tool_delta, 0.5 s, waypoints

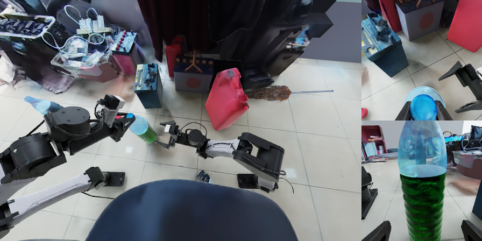R -109 567 168, -97 -3 24, 24 1 97, 90. L -199 415 183, 48 59 65, 80 0 -60, 29. Camera 725, -1 92 38, 100 1 0

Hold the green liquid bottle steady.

L497506506475499517496
